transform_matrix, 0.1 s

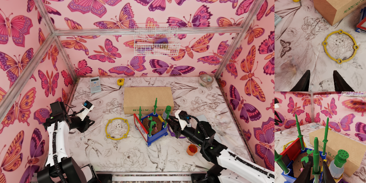R 252 -94 193, 69 70 -15, 71 -70 1, 22. L 270 327 157, 53 -40 -75, -61 -79 -1, 42. Camera -128 62 880, 64 1 -77, 0 -100 -1
right matrix: 0.101 0.714 0.693 0.252 0.116 -0.700 0.705 -0.094 0.988 0.009 -0.154 0.193; gripper: 0.022
left matrix: 0.589 -0.611 0.529 0.270 -0.465 -0.791 -0.397 0.327 0.661 -0.012 -0.750 0.157; gripper: 0.042

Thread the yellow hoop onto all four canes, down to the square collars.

right matrix: 0.184 0.720 0.670 0.225 0.167 -0.694 0.700 -0.118 0.969 -0.016 -0.248 0.175; gripper: 0.023
left matrix: 0.465 -0.664 0.586 0.317 -0.505 -0.742 -0.441 0.305 0.728 -0.091 -0.680 0.104
